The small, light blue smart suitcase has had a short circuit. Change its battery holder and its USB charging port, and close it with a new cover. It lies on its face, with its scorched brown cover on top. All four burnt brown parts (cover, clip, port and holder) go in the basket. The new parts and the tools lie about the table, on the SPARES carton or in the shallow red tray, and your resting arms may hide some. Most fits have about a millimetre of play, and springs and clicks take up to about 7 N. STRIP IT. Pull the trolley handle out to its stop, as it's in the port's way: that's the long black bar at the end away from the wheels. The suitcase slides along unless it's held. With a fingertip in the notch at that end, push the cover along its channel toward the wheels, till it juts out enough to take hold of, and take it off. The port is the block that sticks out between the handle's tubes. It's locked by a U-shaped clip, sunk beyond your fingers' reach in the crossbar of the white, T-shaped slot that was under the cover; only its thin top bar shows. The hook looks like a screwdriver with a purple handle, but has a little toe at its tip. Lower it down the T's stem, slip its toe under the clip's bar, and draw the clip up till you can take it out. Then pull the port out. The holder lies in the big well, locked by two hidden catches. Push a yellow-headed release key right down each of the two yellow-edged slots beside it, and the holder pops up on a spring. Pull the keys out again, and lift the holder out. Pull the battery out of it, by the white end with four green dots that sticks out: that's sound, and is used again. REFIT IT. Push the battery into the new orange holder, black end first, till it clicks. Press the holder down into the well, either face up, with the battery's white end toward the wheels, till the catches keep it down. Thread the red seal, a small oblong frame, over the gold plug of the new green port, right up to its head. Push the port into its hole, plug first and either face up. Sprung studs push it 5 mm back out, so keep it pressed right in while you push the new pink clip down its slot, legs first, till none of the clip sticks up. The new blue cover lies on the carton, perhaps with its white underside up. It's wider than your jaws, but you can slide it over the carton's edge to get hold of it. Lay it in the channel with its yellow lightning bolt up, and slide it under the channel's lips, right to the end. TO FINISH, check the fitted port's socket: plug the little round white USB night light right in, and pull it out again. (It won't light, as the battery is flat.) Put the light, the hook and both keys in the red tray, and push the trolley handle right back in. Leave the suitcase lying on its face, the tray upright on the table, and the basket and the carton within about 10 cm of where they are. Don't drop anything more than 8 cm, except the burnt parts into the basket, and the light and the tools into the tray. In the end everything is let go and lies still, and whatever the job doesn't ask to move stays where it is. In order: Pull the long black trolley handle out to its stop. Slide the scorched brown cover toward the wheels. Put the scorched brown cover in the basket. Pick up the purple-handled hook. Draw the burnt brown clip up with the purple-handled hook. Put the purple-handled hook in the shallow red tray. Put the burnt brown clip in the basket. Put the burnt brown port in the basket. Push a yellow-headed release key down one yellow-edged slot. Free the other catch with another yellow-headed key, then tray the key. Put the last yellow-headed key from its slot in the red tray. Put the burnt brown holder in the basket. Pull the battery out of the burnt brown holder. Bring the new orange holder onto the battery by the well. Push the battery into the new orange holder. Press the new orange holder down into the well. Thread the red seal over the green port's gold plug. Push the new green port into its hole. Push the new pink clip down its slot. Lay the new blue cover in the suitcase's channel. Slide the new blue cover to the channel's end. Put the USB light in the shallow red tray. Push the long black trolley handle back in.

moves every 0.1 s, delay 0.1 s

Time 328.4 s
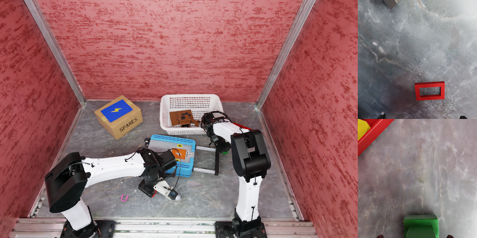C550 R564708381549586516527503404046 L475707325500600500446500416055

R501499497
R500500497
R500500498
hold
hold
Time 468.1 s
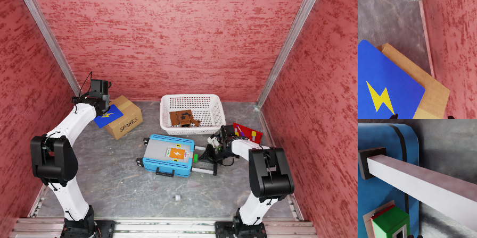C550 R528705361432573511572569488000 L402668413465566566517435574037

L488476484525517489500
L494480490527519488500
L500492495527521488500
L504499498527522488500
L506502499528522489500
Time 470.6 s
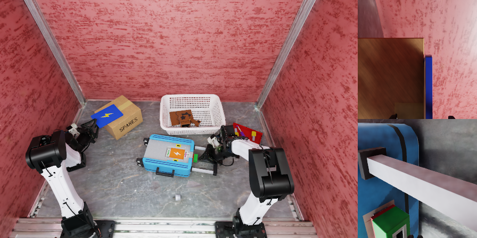C550 R528705361432573511572569488000 L393690408529501596501400501037

L505499503
L504500501
L504500501
L504500501
L504500501
L504500501
L504500501
L503501500
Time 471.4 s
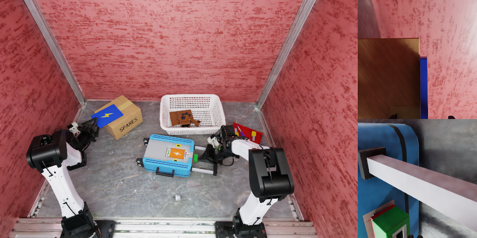C550 R528705361432573511572569488000 L393690409529501596501400500037

L502501500
hold
hold
L500500500500501500463
L500500500500500500463
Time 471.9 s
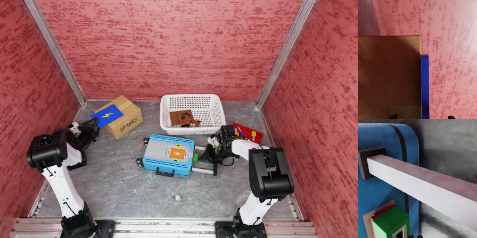C550 R528705361432573511572569488000 L394690409530501595501400501017

L500500500500500500484
L499502499
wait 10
R510493498 L504491497500501500497
R520486496501500499500 L507480496500502500497
R515474493506501498500 L520478488500508501497
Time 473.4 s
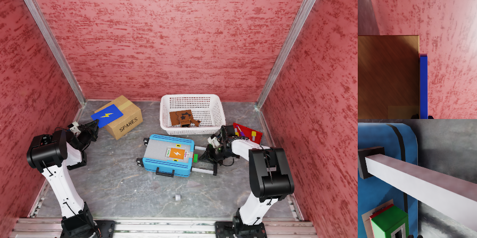C550 R531706360433573511572568485000 L394690409531501595500400501005

R502461492513501497500 L531477483500513502497
R492459491516500496500 L536478482502515503497
R485465488515502495500 L541479481504517504497
R483472488513504494500 L543479480505518504497
R484476492512506494500 L540479481505517504497
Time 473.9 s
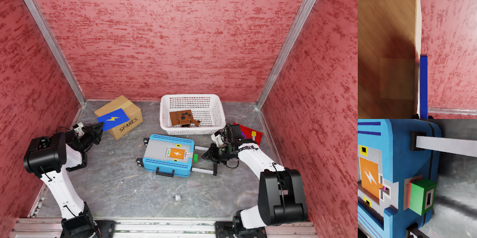C550 R528692355435573523574567496000 L406688402545506589501400506005

R483472496515507494500 L541480479506518504497
R484471500516508494500 L542481478506518505497
R484472500516508494500 L540481478506517504497
R486472502516509495500 L542481478506518504497
R488474503516509495500 L542482477506518504497
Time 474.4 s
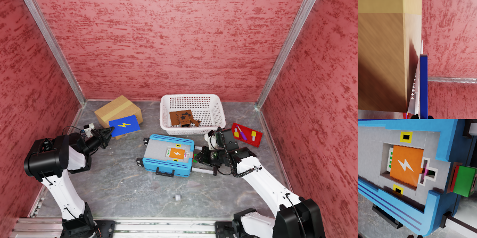C550 R519681350440572536578562506000 L422687394563508578505400506005

R489474504515509496500 L542483477506518504497
R491476505514509497500 L543484476506519504497
R493477507513509498500 L542484476506519504497
R494476509513509498500 L540485476505518504497
R497478511512507500500 L540487476505518503497
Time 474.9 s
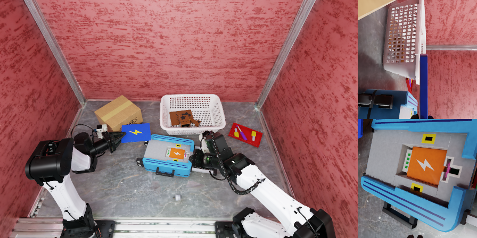C550 R514677347446571545582556509000 L439687385578510561509401504005

R499480513510506501500 L540488476505518503497
R501480514509505502500 L538490477504517503497
R500481512508504503500 L525489484505512502497
R499480512508503503500 L520490486505510501497
R498481511508503503500 L518492489505509501497
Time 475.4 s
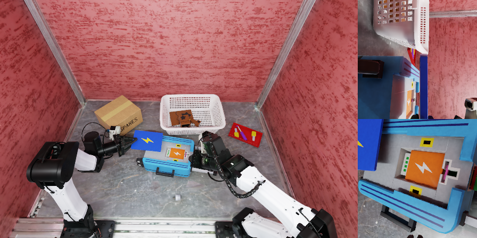C550 R514676347449571548583555508000 L452687377588512545513401502005

R498482510507503503500 L518493489505509501497
R499487507505502502500 L518493489505508501497
R499493504503501501500 L515492491504507500497
R499498501 L510492494504505500497
L506494496504504500497
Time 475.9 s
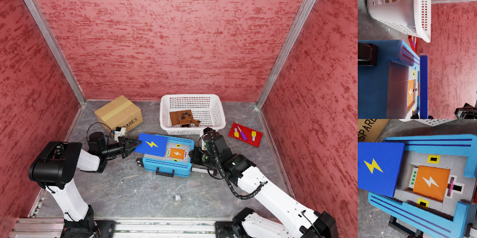C550 R514671350448566554582556510000 L457688374591513539514401501005

R499501498 L503497498504503499497
R499502498 L503499499504502499497
R500502499 L503502499504502499497
L503499499504502499497
L502494500505502499497
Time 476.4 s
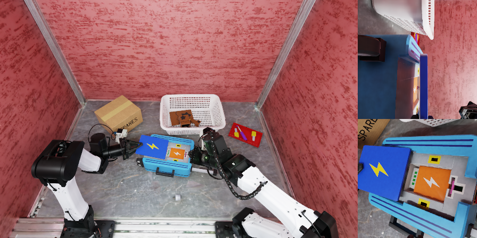C550 R513671350448566554582556510000 L458691373592514538514401501005

L502493501505501499497
L502493501505501499497
L502493501504501499497
L502493501504501499497
L502492501504501500497
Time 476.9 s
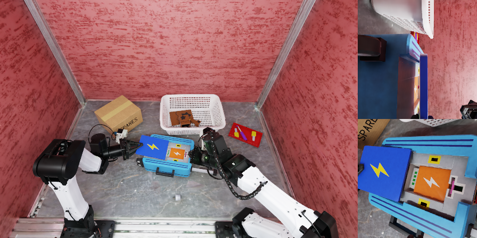C550 R513671350448566554582556510000 L458691373592513538514401500005

L502493501503501500497
L501494501
L501494501
L500494501
L500494501
L500494501
L500495501
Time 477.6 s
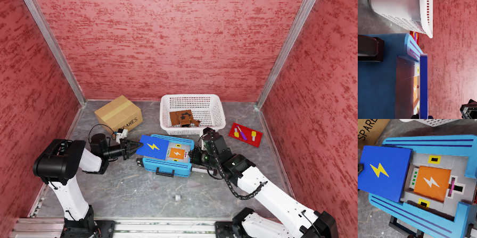C550 R513671350448566554582556510000 L458691373592513537514401499005

L500496501
L500498501
hold
hold
hold
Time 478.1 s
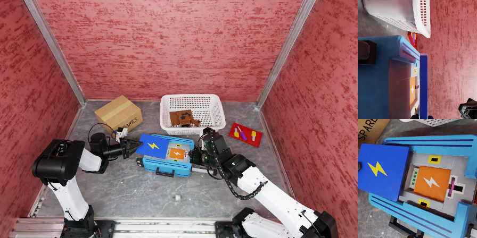C550 R513671350448566554582556510000 L458689374592512537514401497005

hold
L500504500
L500507499
L500510499499500500497
L500512499498500501497
L500513499
L500515499
